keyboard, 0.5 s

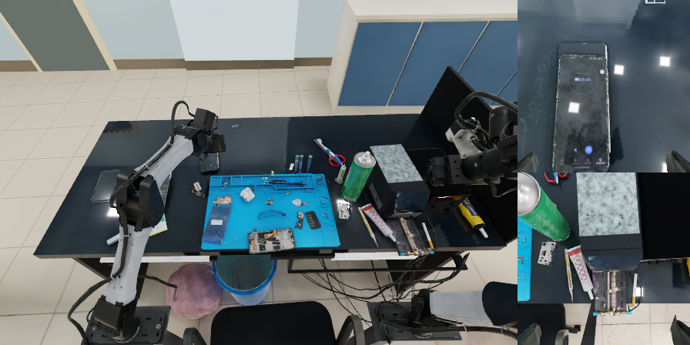R 458 513 406, 1 87 49, 100 -2 2, 92. L -208 710 720, -1 78 63, 99 -7 9, 88. Camera 821, -2 77 64, 100 2 0

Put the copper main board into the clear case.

L> d35 f4 s99 k17 l4
